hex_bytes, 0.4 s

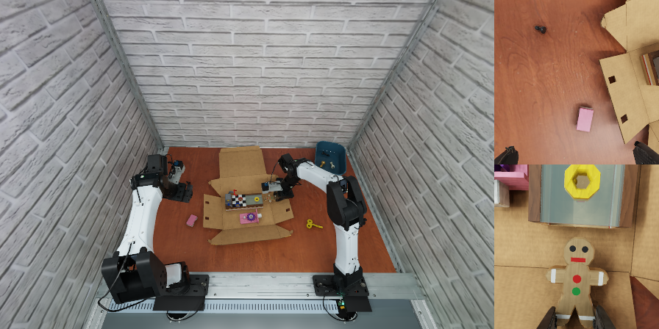R 153 853 491, -33 94 -7, -14 2 99, 31. L -263 699 418, 7 91 41, 98 0 -17, 85. Camera 901, 1 78 63, 100 -1 0

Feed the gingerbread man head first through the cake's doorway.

8077EE85C7D67E07FEB8080080080080080080018B
